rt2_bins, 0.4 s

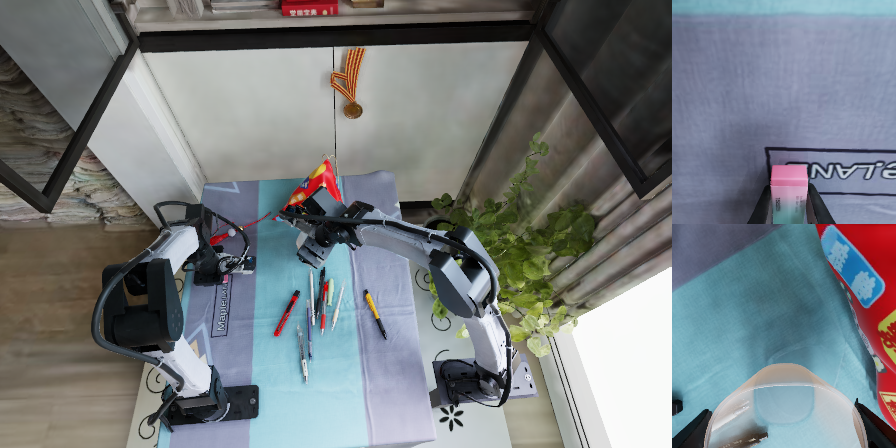R 355 74 73, 25 43 -87, 85 -52 -1, 92. L 306 329 15, -1 0 -100, -100 -2 1, 21. Camera -95 32 933, 51 -3 -86, -8 -100 -1

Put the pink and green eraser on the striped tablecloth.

0 128 129 129 129 128 128 83 128 128 128 128 128 128 144
